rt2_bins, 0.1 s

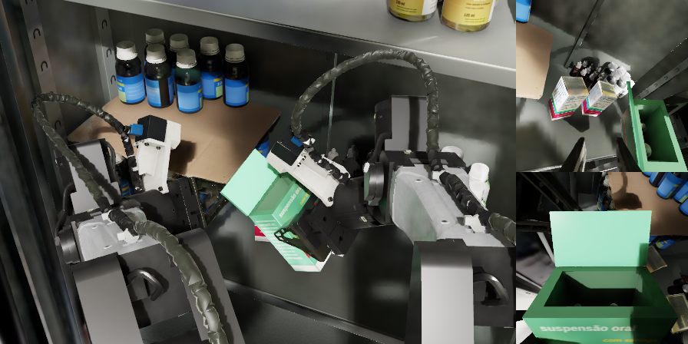R 300 102 172, 24 76 -61, 97 -14 21, 76. L 284 206 180, 89 -40 -23, -21 -80 57, 30. Camera -271 -94 709, 72 32 -62, 40 -92 0

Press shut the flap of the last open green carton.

0 128 128 128 128 128 128 67 130 121 131 127 128 128 176
